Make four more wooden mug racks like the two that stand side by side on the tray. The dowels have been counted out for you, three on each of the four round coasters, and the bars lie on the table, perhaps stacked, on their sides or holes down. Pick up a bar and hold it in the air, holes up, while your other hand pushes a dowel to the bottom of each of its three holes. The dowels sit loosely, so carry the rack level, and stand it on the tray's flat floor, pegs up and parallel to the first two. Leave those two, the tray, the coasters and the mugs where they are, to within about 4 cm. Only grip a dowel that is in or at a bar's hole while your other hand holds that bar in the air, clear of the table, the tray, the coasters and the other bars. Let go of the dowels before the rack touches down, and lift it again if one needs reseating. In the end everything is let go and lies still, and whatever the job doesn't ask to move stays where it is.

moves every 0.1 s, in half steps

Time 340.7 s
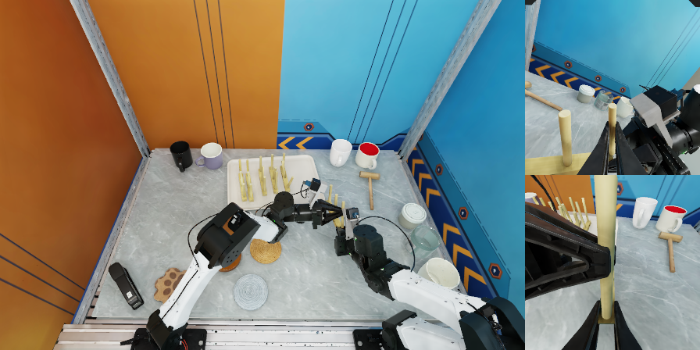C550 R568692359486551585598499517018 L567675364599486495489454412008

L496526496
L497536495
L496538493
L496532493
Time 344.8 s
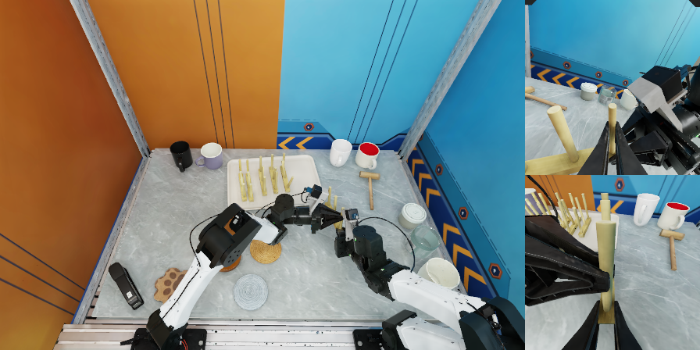C550 R568693358485552584598499518018 L567680362599490492489470405008

R500492504 L507496483526498507494
R500492504 L509494482528498506494
R500492504 L508494485522498504494
R499492503 L508492485521498505494
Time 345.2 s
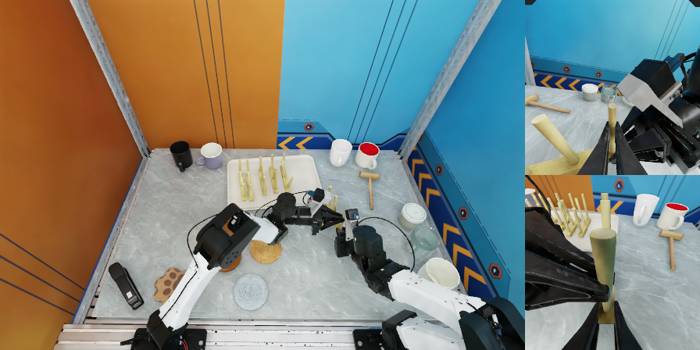C550 R568693359486552584598498518018 L567680361599493490489483402008

R499494503 L506490486519498506494
R497494504 L505492488513498504494
R499494503 L506492490506498504494
L507494492
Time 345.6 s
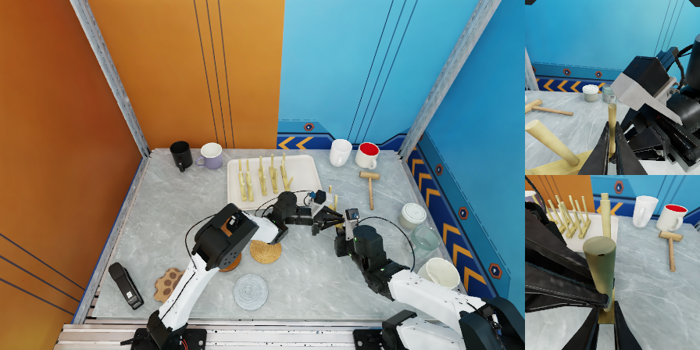C550 R568693359486551585598499518018 L567679360599495490490490401008

L505496493
L505496493
L505496493
L505496493
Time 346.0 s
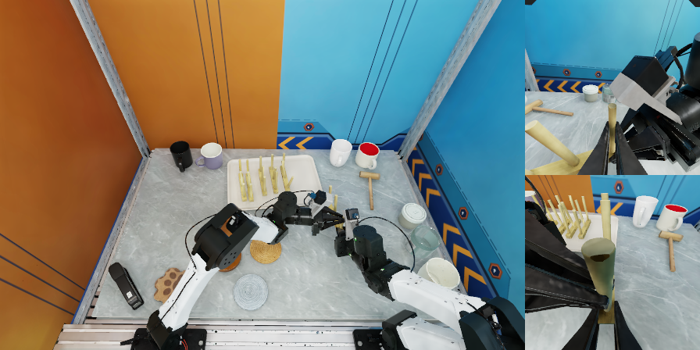C550 R568693359486551585598499517018 L567679360599495490490491401008

L505496493
L505496493496498502522
L505496493496498502522
L506492495496498502516
R494510496 L510472488504502494500
